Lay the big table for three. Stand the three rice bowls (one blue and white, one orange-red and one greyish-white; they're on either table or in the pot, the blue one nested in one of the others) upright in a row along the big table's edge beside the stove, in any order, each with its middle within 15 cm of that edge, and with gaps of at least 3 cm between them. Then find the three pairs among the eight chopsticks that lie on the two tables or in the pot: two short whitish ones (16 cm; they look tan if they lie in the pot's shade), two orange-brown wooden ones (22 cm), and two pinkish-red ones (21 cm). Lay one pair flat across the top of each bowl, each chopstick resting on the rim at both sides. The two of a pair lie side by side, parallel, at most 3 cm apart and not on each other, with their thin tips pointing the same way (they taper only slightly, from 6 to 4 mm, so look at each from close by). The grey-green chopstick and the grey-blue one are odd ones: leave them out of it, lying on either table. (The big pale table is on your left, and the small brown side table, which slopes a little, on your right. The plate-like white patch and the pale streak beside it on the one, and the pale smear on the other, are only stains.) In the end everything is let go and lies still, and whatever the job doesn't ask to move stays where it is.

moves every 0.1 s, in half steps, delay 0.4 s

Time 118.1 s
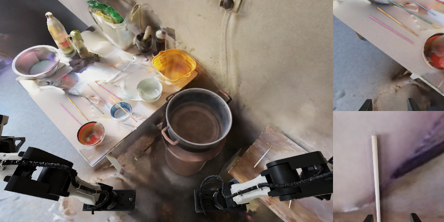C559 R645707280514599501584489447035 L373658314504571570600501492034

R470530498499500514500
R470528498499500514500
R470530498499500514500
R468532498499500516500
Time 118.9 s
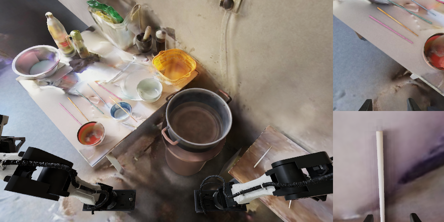C559 R644713279507600500585494447035 L373658314504571570600501492034

R468528498499500514500
R466532496499500516500
R466530498499500516500
R466532496499500516500
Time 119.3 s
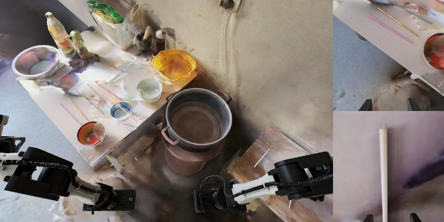C559 R643715279504600500585497447035 L373658314504571570600501492034

R466530496499500516500
R466528498499500516500
R500500500500500500500
hold
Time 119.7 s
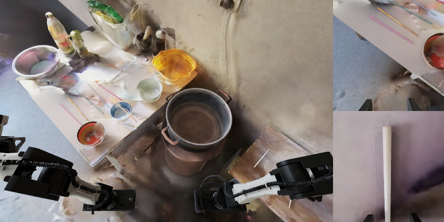C559 R642718279501600499585499447035 L373658314504571570600501492034

R498500500
hold
R498504500
R498506500
R498510500
R498512500
R498512500500500500464
R498512500500500500464
R494512500500500502485
R494512500
R494510500
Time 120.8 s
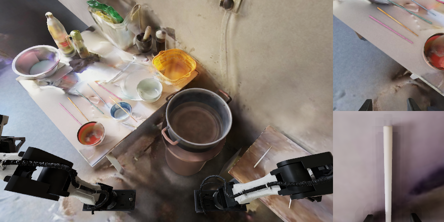C559 R642718279500600499585499447035 L373658314504571570600501492034

R494510500
R494510500
R494510500
R494512500
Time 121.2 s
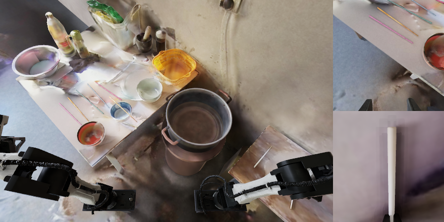C559 R643718279501600499585498447004 L373658314504571570600501492034

R494510500
R494510500
R494510500
R494510500
R494510500
R494510500
R492486501
R490464501
R477434512500492500496
R464404523500486500496
R447400540502478494496
R436406553503470490496
R422428558503466492496
R410452557502464498496
R410464557502464500496
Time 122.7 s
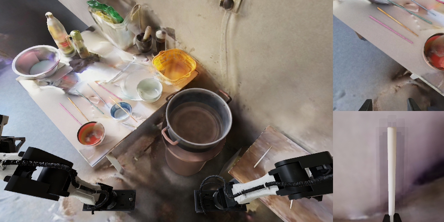C559 R640713280500600499586499449004 L373658314504571570600501492034

R418464556504466498496
R424462560506466496496
R430460565506466496496
R433462567506468496496
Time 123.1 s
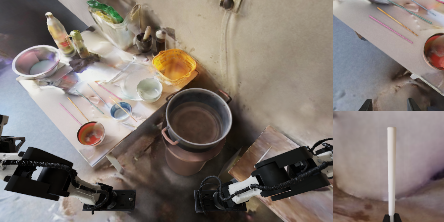C559 R632703290507600501593494465004 L373658314504571570600501492034

R431464567508468497496
R430464563508470497496
R430462561510472497496
R426462559510472497496
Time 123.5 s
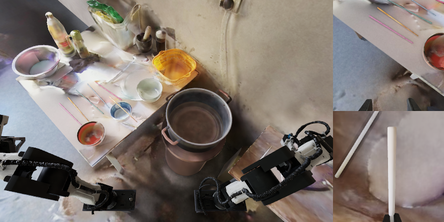C559 R623699301510599504598491483004 L373658314504571570600501492034

R424460558512472499496
R424458556512474499496
R422456552514474499496
R418452552514474499496
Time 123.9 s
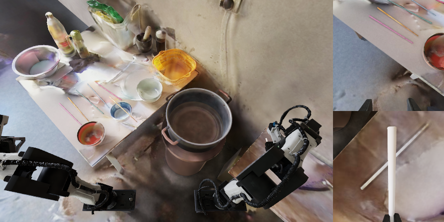C559 R615695313512599508599488503004 L373658314504571570600501492034

R419448550516474499496
R417448546518474501496
R415446544518474501496
R415446540518474501496
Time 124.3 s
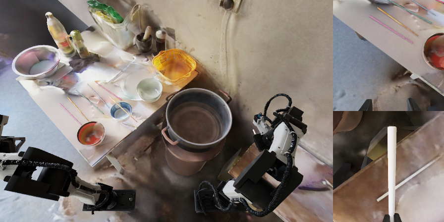C559 R605693322511599512597486520004 L373658314504571570600501492034

R410448537518472503496
R408452533520472505496
R410456529518472505496
R408458529519472507496
